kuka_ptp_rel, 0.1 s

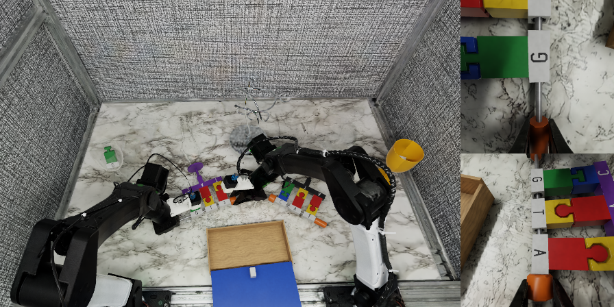R joints 33 123 79 -33 -44 -71, 296 24 22, -24 66 -71, 94 33 -2, 23. L joints -13 82 38 -36 14 54, 227 210 20, 10 -26 -96, -93 -36 0, 17. Camera -92 49 844, 57 -1 -82, -2 -100 0

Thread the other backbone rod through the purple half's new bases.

R: PTP_REL {A1 0.32, A2 0.03, A3 -0.01, A4 0.36, A5 0.13, A6 0.47}
R: GRIP(0.0)
L: GRIP(0.0)
